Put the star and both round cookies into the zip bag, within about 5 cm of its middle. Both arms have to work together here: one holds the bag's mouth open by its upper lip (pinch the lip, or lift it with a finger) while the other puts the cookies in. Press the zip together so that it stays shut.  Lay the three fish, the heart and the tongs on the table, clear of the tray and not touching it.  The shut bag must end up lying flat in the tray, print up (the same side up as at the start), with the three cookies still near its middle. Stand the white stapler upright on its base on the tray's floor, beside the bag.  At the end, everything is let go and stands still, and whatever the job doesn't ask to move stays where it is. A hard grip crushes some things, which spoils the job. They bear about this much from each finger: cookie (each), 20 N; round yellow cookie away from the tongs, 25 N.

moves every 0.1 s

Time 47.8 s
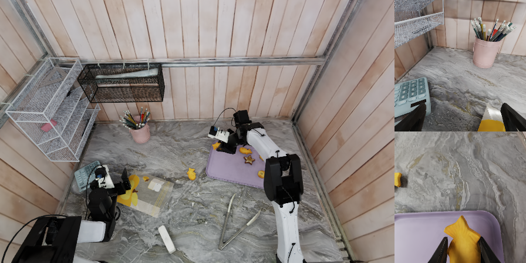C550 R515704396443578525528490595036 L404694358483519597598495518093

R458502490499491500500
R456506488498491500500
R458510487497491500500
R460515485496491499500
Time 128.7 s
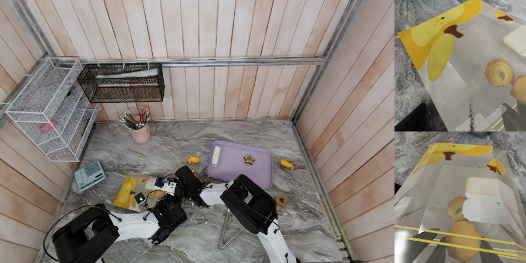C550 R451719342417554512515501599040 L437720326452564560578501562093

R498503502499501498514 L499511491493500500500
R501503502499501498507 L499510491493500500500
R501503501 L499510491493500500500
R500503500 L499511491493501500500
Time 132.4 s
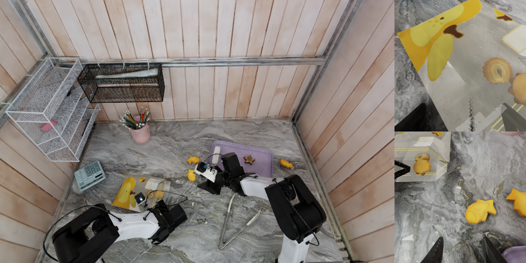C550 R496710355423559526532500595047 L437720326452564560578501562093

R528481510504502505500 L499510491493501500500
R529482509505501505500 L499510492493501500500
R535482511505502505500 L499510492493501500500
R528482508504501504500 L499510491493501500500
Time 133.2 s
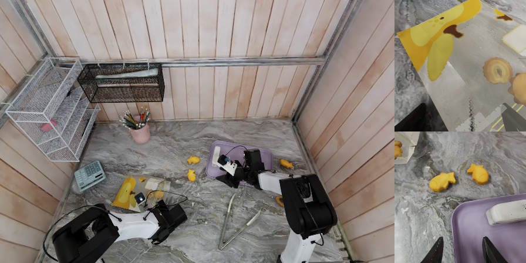C550 R515710363426558535541498591047 L437720326452564560578501562093

R527480512506501504500 L499510492493501500500
R527480514506501504500 L499510491493501500500
R532480518506502504500 L499510491493500500500
R526482515505501504500 L499510491493501500500
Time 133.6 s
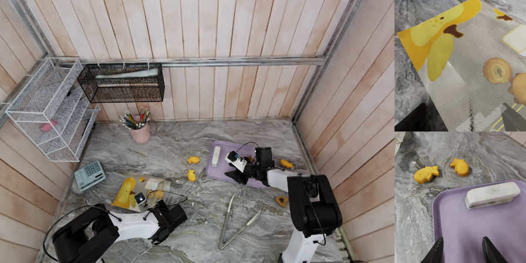C550 R527709369429556542547495588047 L437720326452564560578501562093

R527485514505501504500 L499510492493501500500
R528489513504501504500 L499510492493500500500
R533490515504502504500 L499510491493500500500
R526489512503502504500 L499510491493501500500
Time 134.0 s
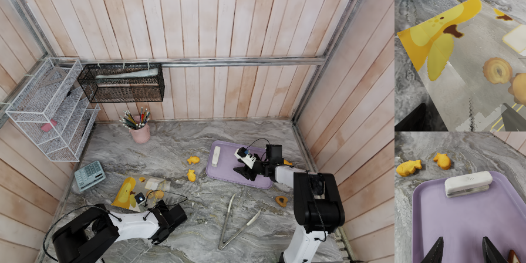C550 R538709374431556547552493585047 L437720326452564560578501562093

R527487513504502504500 L499510492493501500500
R528487514504501504500 L499510492493500500500
R531487516504502504500 L499510491493500500500
R525488512504501504500 L499510491493501500500
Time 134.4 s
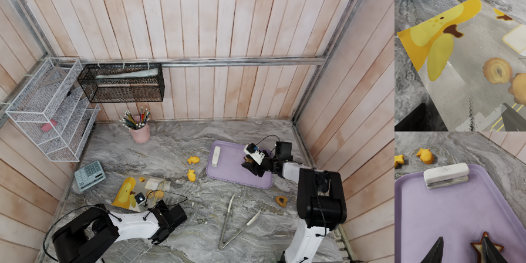C550 R548708379434555551556492582047 L437720326452564560578501562093

R520489508503501504500 L499510492493500500500
R515489507503500504500 L499510491493500500500
R515488508503500504500 L499510492493500500500
R514488508504499504500 L499510491493500500500
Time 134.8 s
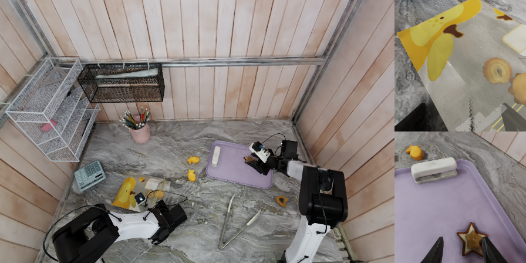C550 R553709381435554553558491581047 L437720326452564560578501562093

R511488505503499504500 L499510491493501500500
R508488504503499504500 L499510491493501500500
R506488503503499504500 L499510491493500500500
R507488504503499504500 L499510491493500500500
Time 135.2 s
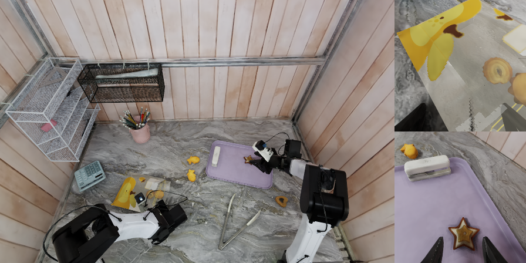C550 R556709383436554554560491580047 L437720326452564560578501562093

R508488504503499504500 L499510491493500500500
R509488504503499504500 L499510492493500500500
R509488504503500504500 L499510492493500500500
R505488503503499504500 L499510491493500500500
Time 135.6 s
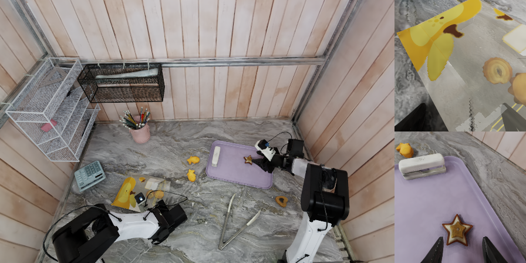C550 R559709384436554555561491579047 L437720326452564560578501562093

R502488502503499504500 L499510491493501500500
R501487501503498504500 L499510492493500500500
R500487501503498504500 L499510491493500500500
R500487501503498504500 L499510491493501500500
R501488501503498503500 L499510491493501500500
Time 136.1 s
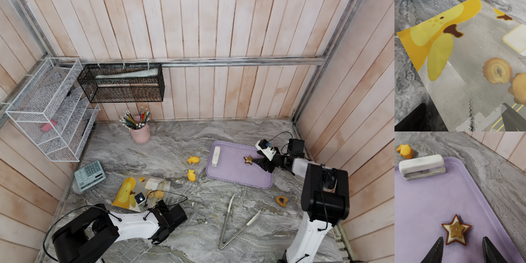C550 R559708384435552555560491579047 L437720326452564560578501562093

R501489501502499503500 L499510491493500500500
R500492500 L499510492493500500500
R499494500 L499510492493500500500
R499496500 L499510491493500500500
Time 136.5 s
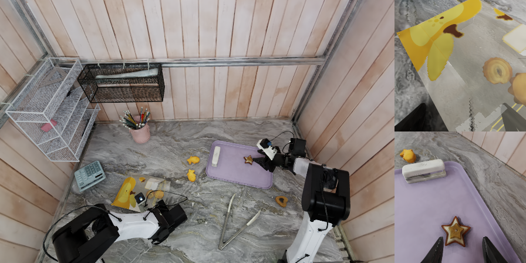C550 R560707384434550555560491580047 L437720326452564560578501562093

R500497500 L499510491493501500500
R500497500 L499510492493500500500
R501497500 L499510492493500500500
R501497500 L499510491493501500500
R501497500 L499510491493500500500
R501497500 L499510491493500500500
R500497501 L499510492493500500500
R500497501 L499510492493500500500
R501498501 L499510491493500500500
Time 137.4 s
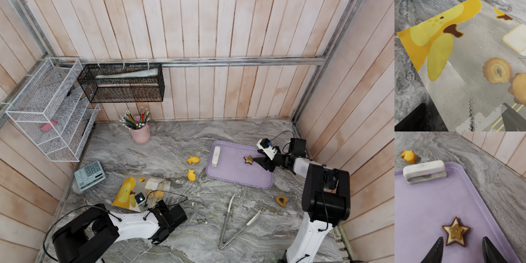C550 R560706384433550555560491580047 L437720326452564560578501562093

L499510491493501500500
L499510491493500500500
L499510492493500500500
R499508501498500500500 L499510491493501500500
R497516501496500501500 L499510491493501500500
R496525501494501501500 L499510492493500500500
R495536501492501502500 L499510491493500500500
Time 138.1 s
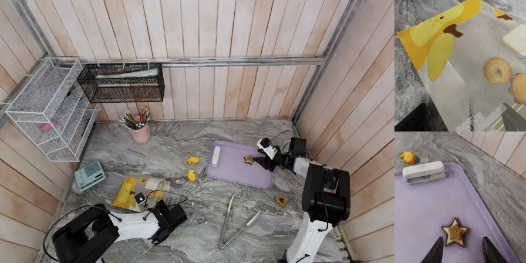C550 R560707385433550555560492579047 L437720326452564560578501562093

R496540500491501502500 L499510491493500500500
R495539499491500501500 L499510492493501500500
R496531499493500500500 L499510492493501500500
R496526500495500500500 L499510491493500500500
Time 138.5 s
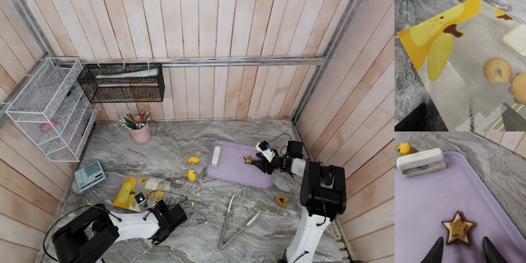C550 R559714384433552552561499579047 L437720326452564560578501562093

R496523499495500500500 L499510491493500500500
R496521498496500500500 L499510491493500500500
R497518499497500500495 L499510491493500500500
R497516499497500499495 L499510491493500500500
